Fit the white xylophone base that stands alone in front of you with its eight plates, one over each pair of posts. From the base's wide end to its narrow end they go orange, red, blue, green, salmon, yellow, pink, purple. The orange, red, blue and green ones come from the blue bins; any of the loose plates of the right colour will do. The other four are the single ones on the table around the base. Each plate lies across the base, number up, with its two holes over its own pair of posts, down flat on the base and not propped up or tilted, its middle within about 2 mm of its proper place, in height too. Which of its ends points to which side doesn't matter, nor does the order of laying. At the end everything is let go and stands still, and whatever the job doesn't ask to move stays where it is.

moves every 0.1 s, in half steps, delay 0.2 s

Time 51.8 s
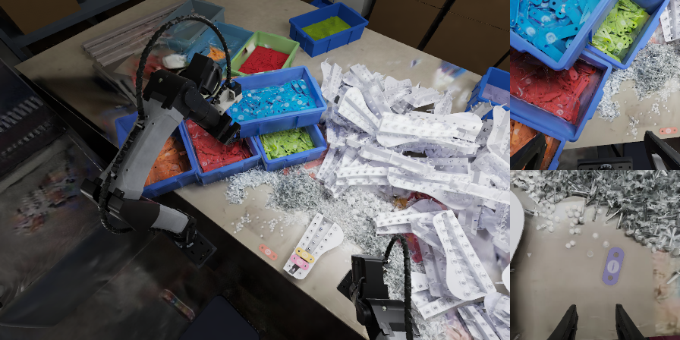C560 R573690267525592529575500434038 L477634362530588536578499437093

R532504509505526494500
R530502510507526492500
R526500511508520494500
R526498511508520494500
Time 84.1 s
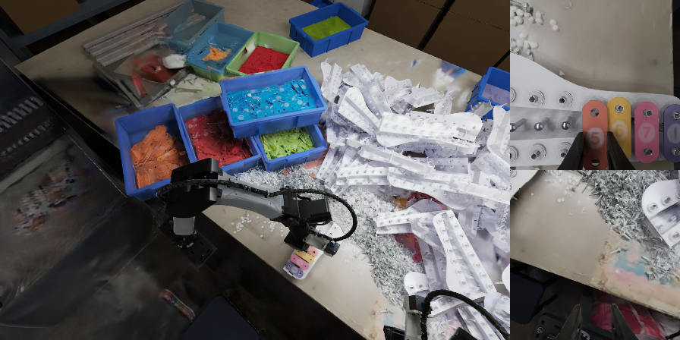C560 R582671240510592539597500474029 L543695292539587471444497417023

L515494496
L515494496
L515494496
L513494498
L512494499
L508494501
L507494502
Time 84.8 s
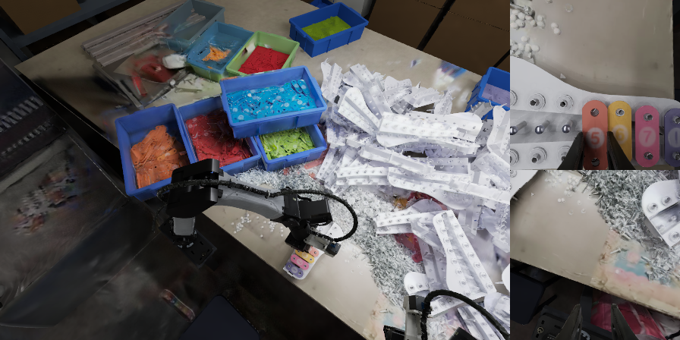C560 R582671240510592539597500474029 L544695291540587470445497417023

L504494502
L504494502
L504494502
L504494502
L504494502
L504494502
L504494502
L504496502
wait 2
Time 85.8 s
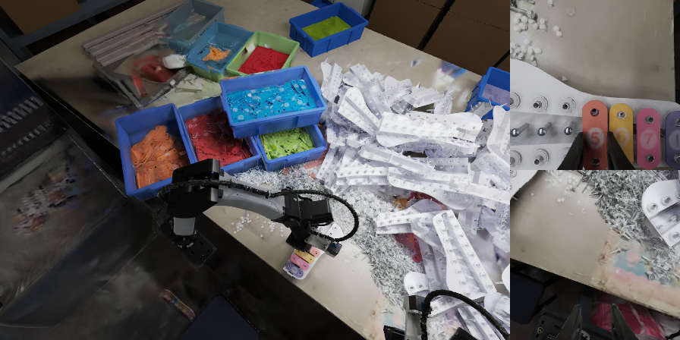C560 R582671240510592539597500474029 L545695292540587471445497417023

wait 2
L500502500
L499504498
L499506498
L497510500500500503500
L494514499
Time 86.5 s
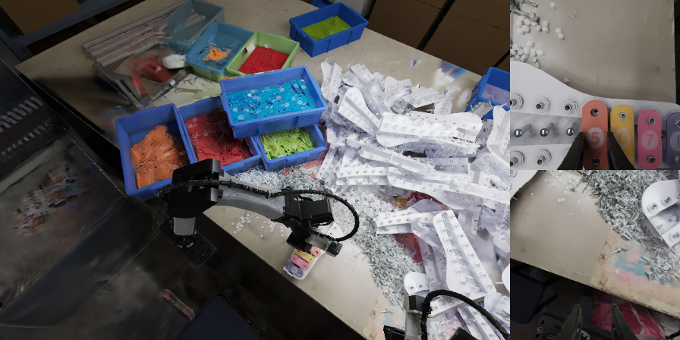C560 R582671240510592539597500474029 L545695292541586471445498417023

L494516499
L494516499
L494514499
L492512499
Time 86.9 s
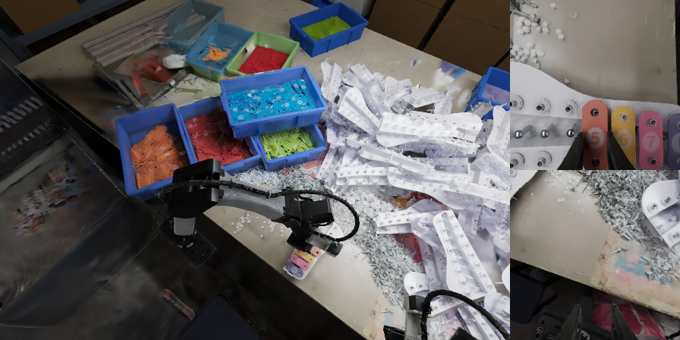C560 R582671240510592539597500474029 L545695292541586471445498417023

L492512499
L492512499
L492512499
L492512499
L492512499
L492512499
L492512499
L492512499
L492512499
L492510499
L492510499
L492512499
L492512499
L492510499
L492510499
L492510499
L492510499
L492512499
L492510499
L493502500
L494492499500502500500
L497486500500500497500
L497478500
L496480501
L494482505
L494486505
L492490503
L492492503500502500500
L492496503
L492496503
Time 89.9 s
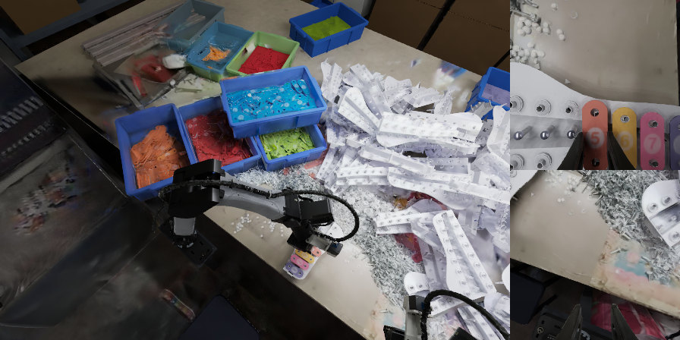C560 R582671240510592539597500474029 L546695292542586471445498416023

L492496503
L492496503
L492496503
L491496502
L491496502
L493496500
L493496500
L493496500
L493496500
L493496500
L492496499
L492496499
L492496499
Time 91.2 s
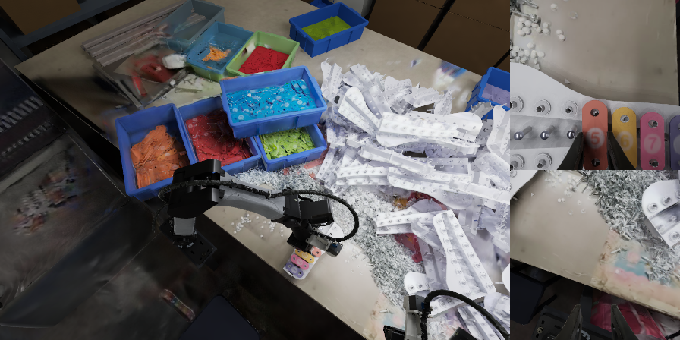C560 R582671240510592539597500474029 L546695292542586471445499417023

L492496499
L492496499
L494496499
L497496500
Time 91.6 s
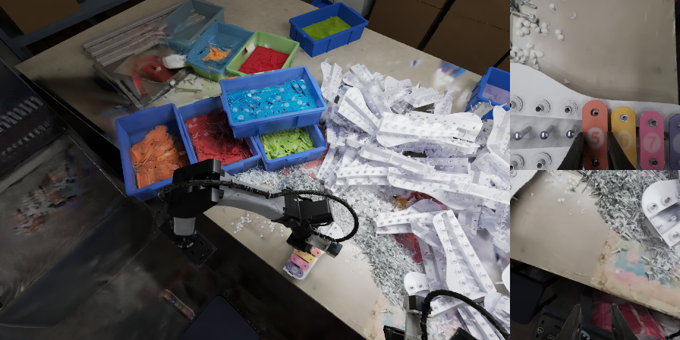C560 R582671240510592539597500474029 L545695292541586471444499417023

L506490501
L506490501
L506490501
L506490501
L506490501
L506490501
L506490501
L507490500
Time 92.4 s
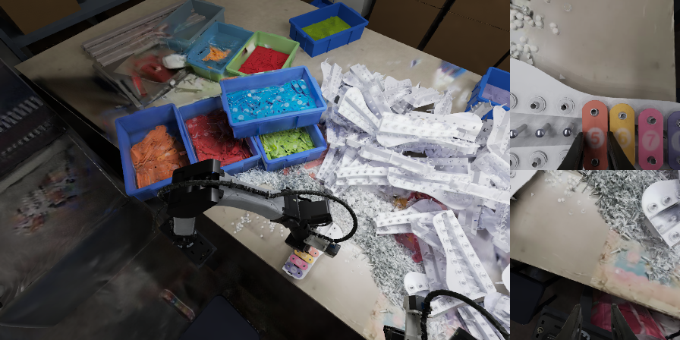C560 R582671240510592539597500474029 L544696291540587471444497417023

L507490500
L508490501
L506492501
L503492500500498493500
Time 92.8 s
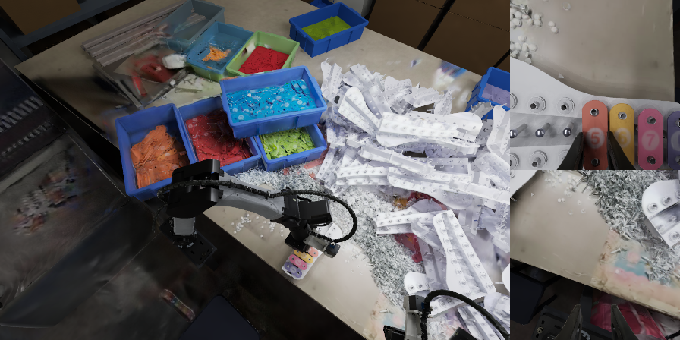C560 R582671240510592539597500474029 L543696291539587470444497417023

L503492500500498493500
L506494501501498494500
L510496503
L511496502
L511496502
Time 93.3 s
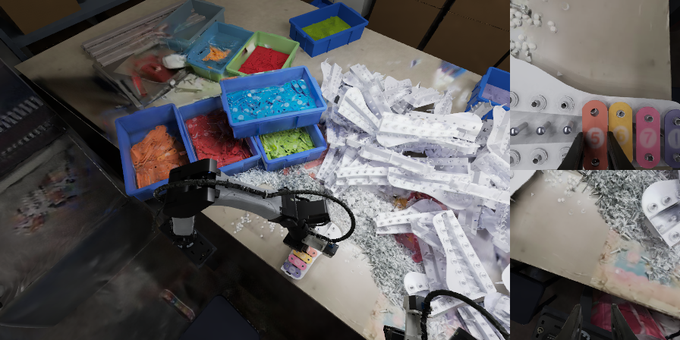C560 R582671240510592539597500474029 L542695291540587470444498417023

L511496502
L511496502
L511496502
L511496502
L511496502
L508498501
L506498501
L504500502
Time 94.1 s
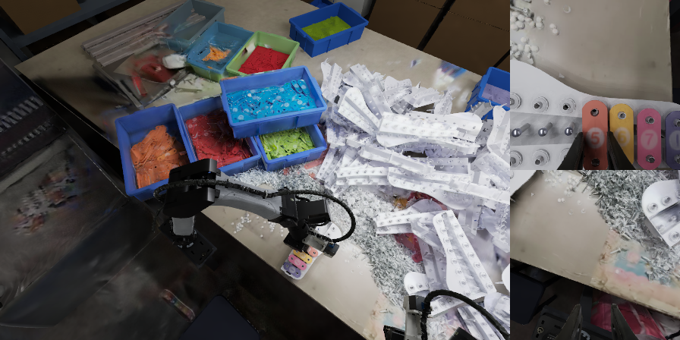C560 R582671240510592539597500474029 L543695291541586471444498417023

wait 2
L498502501
L496502501
L496502501
L496502501
L493502500
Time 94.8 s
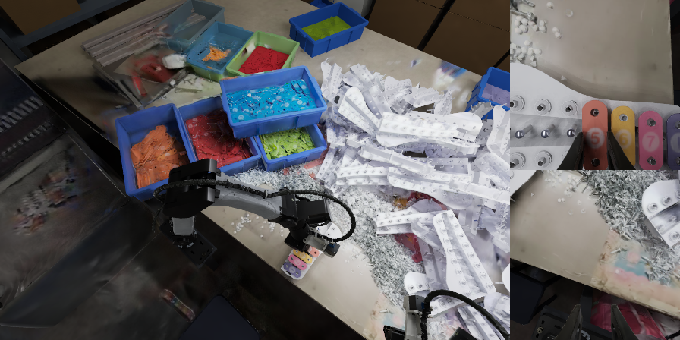C560 R582671240510592539597500474029 L544695291542586471444499417023

L493502500
L493502500
L496502501
L496502501
L496502501
L496502501
L496502501
L496502501
L496502501
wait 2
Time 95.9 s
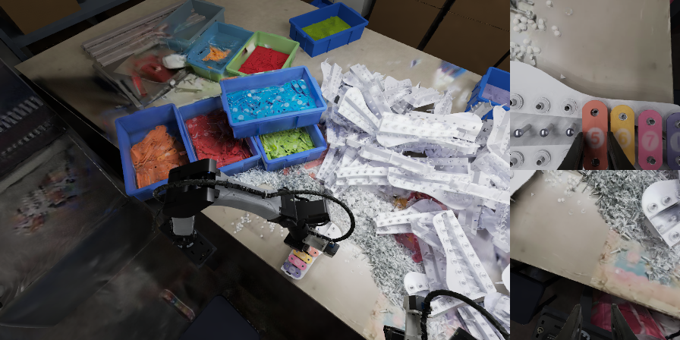C560 R582671240510592539597500474029 L543695291542586471444499417023

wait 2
L497502500
L497506500
L499508498500500503500
L500510500
L500512500
L500512500
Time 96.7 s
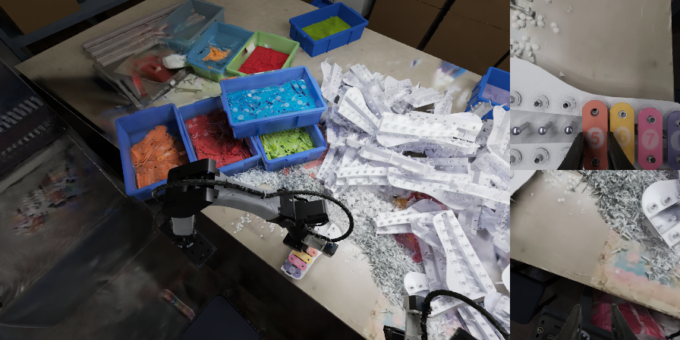C560 R582671240510592539597500474029 L543695292542586471445499417023

L499512498
L499512498
L497512500
L498512501
L498512501
L497512500
L499512498
L499512498
L499512498
L499512498
L499512498
L498512501
L498512501
L497510500
L499512498
L499510498
L497512500
L498510501
L498512501
L497510500
L499510498
L499510498
L497512500
L497512500
L497516500499500506500
L497520500500500507500
L497520500500500507500
L497518500499500506500
L497514500
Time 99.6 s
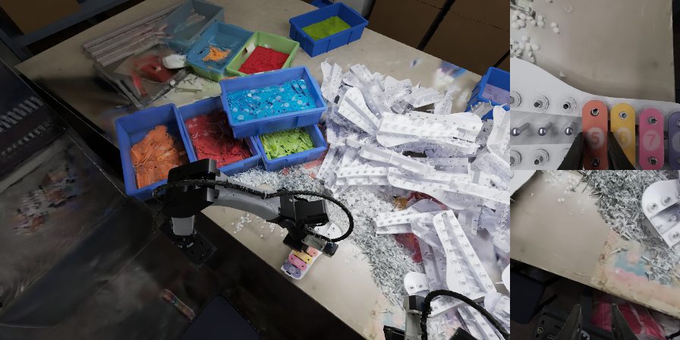C560 R582671240510592539597500474029 L543696292541586471445499417023

L497512500
L497512500
L497512500
L497512500
L497512500
L497512500
L496512498
L496512498
L496510498
L497510500
L497510500
L496510498
L497510500
L497510500
L496510498
L496510498
L497510500
L497510500
L496510498
L496510498
L497510500
L497510500
L499506498
L499504498
L499502498500500503514
L499502498500500503506
hold
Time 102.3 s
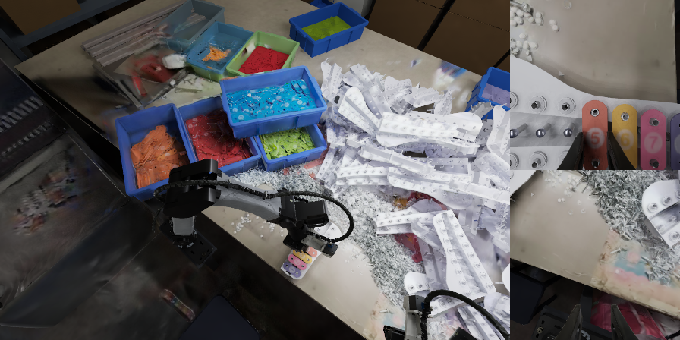C560 R582671240510592539597500474029 L543696292541586471445499417025

hold
hold
hold
hold
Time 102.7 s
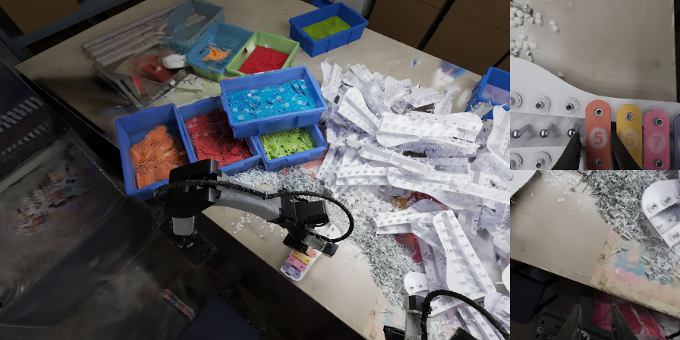C560 R582671240510592539597500474029 L543696291541586471445498417030

hold
hold
hold
L498500501
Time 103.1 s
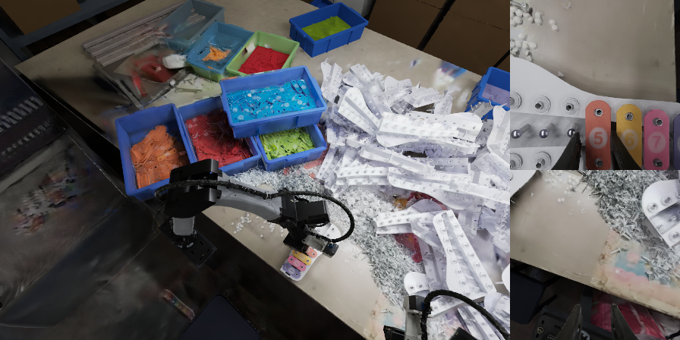C560 R582671240510592539597500474029 L543696291541587471445498417030

L500496500
L500486500
L502478499
L501456502
L504436502
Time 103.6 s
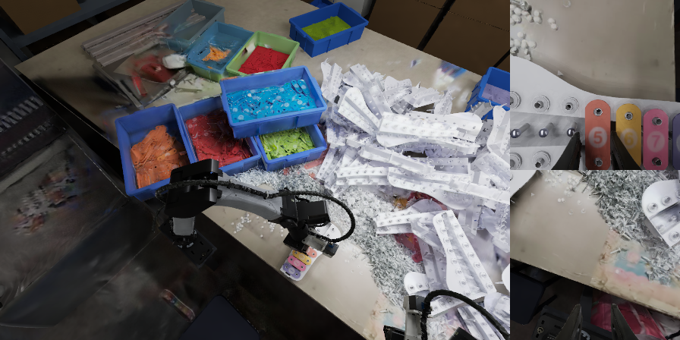C560 R582671240510592539597500474029 L542696292539587471445497417029

L500426527500490493509
L494422549500480490509
L485420581502466489506
L485416604502456486500
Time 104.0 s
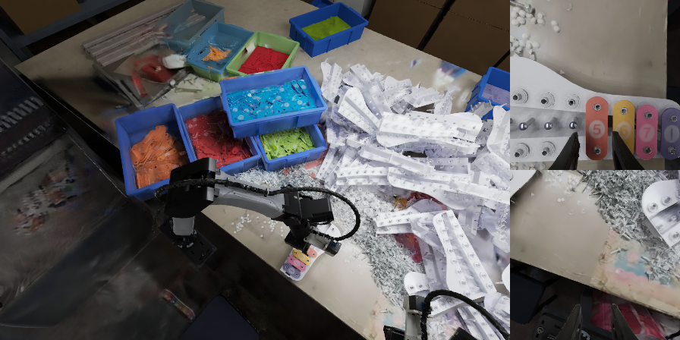C560 R582671240510592539597500474029 L542692294537588472448495415037

L480416614502450486500
L477418619500446487500
L475414621502446489500
L477408619503446488500
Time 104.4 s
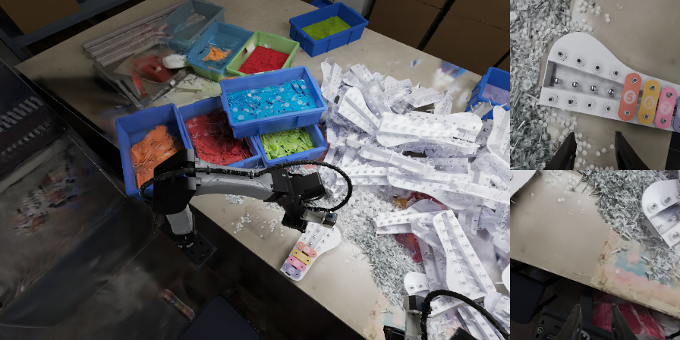C560 R582671240510592539597500474029 L539682311546587483471497404038

L481396619505446486500
L480388617506446485500
L477386617506446488500
L471388616506446488500
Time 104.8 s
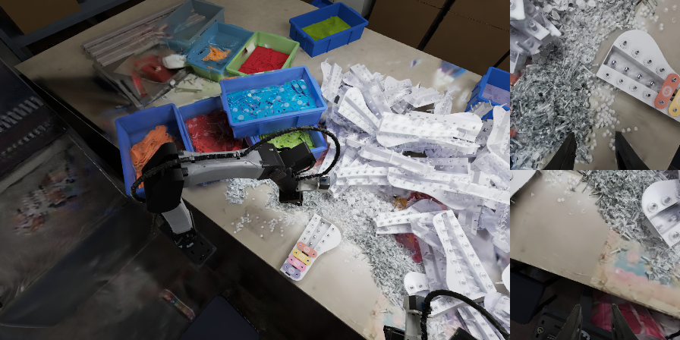C560 R582671240510592539597500474029 L535672331550587497500497400038

L469394615507446490500
L467404617506446491500
L467418619505444494500
L467432624504442495500
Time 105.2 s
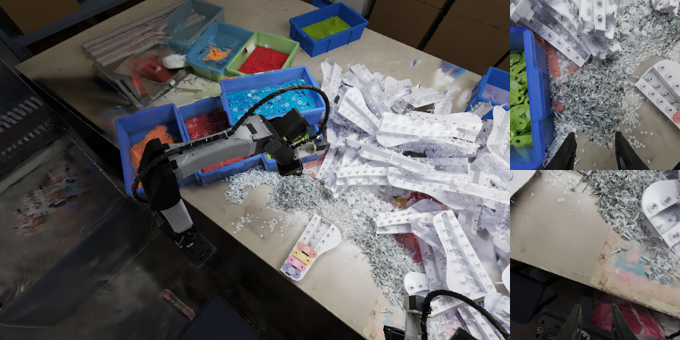C560 R582671240510592539597500474029 L532659348552584512525499403038

L465448628503440498500
L463454632503438498500
L463464635505438496500
L460474637506436495500
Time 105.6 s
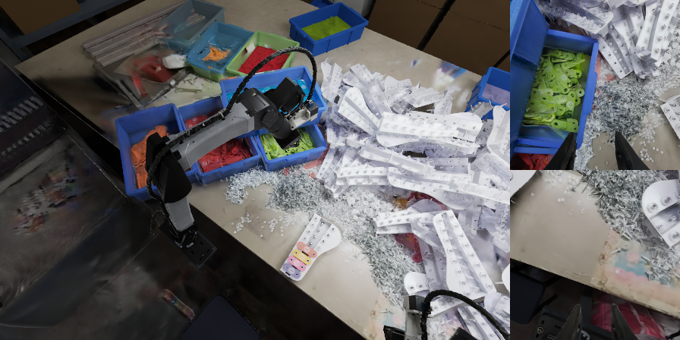C560 R582671240510592539597500474029 L528649368548583528552499414038

L460488637509436496500
L461494639509434496500
L463498632511438494500
L465498628512440496500
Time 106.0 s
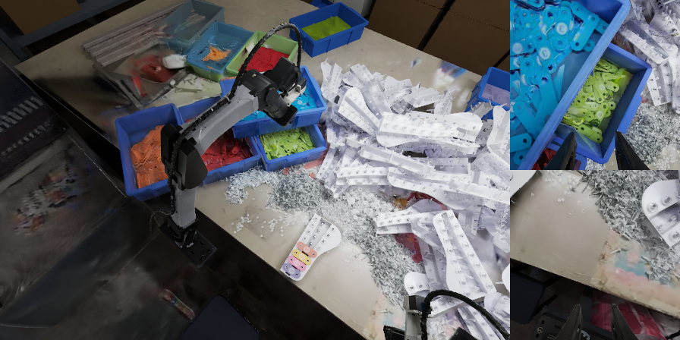C560 R582671240510592539597500474029 L523648390536583542576500435038

L467498609512446496500
L470496597512452496500
L472494573510462497500
L476488558510470497500
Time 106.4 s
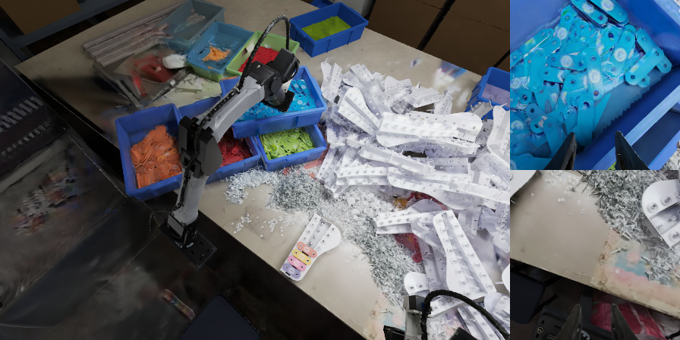C560 R582671240510592539597500474029 L519653410521582553592501461038

L479484538509478498500
L483482525509486498500
L488480517509490498500
L491480514509494498500
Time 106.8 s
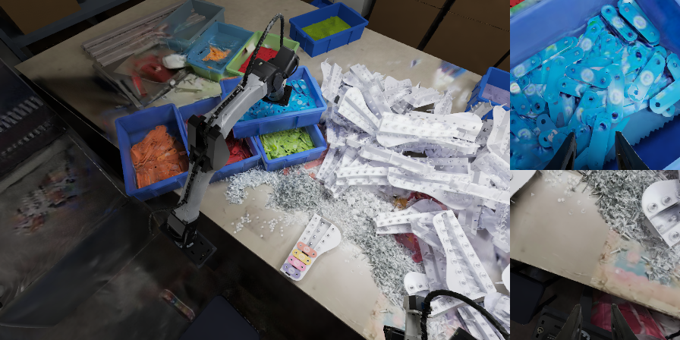C560 R582671240510592539597500474029 L517654416516581556596501471038

L491480514507494500500
L492480513507496500500
L492480513509496498500
L491484512507496500500
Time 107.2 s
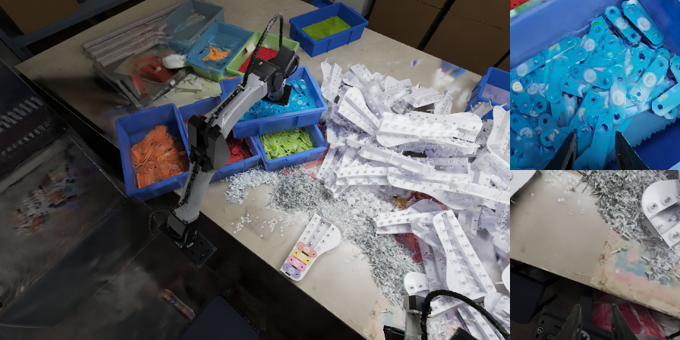C560 R582671240510592539597500474029 L517654416515581556596501473038

L491484512507496500500
L491484512507496500500
L491482512509496498500
L491482512509496498500
L493484510509496498500
L493482510508498497500
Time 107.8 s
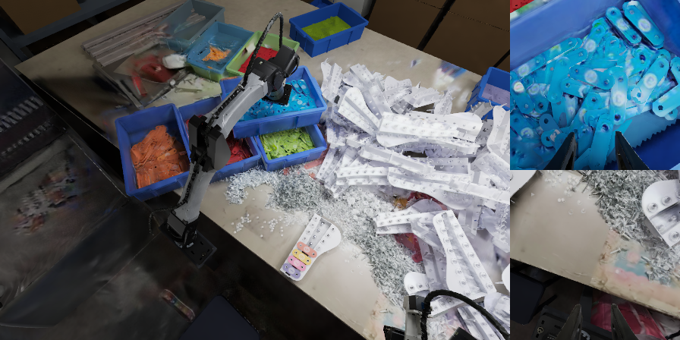C560 R582671240510592539597500474029 L517654417514581556596502473038

L494480509508498497500
L494476509508498497500
L496476508508498497500
L497476510508498497500
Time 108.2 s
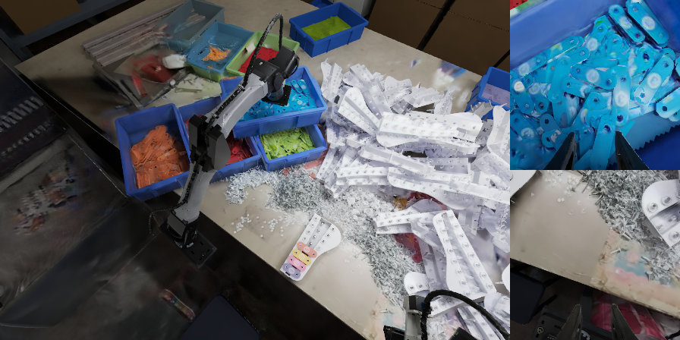C560 R582671240510592539597500474029 L516655417513582556596502474038

L496476508508498497500
L496476508508498497500
L496478508508498497500
L496478508508498497500
L496478508508498497500
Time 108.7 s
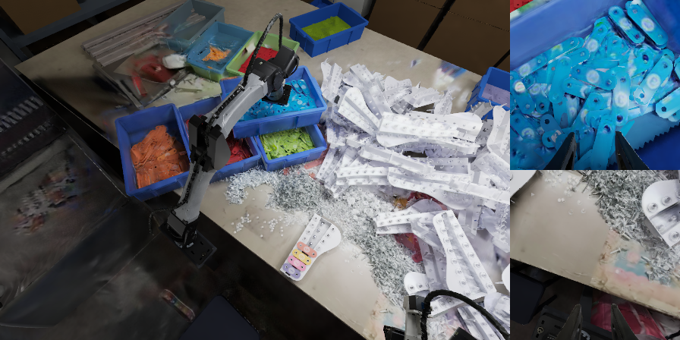C560 R582671240510592539597500474029 L516654417513581557597502474038

L496478508508498497500
L496478508508498497500
L496478508508498497500
L498480507506498498500
L498482504
L500484500
L500486500
L502488499
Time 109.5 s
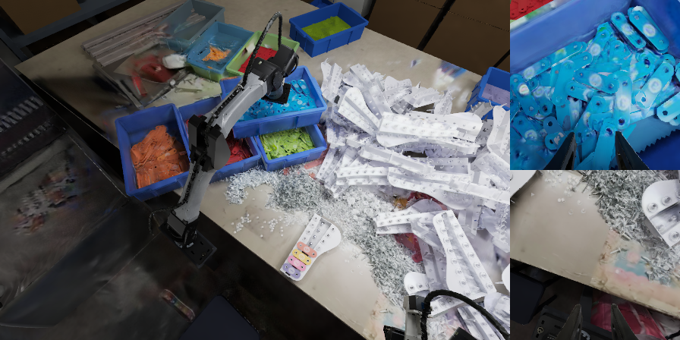C560 R582671240510592539597500474029 L516653418513580558597503475038

L502488499
L495490496499496498500
L489494496496490498500
L477500492489478498500
L469512488483470500500
L459534485476462501500
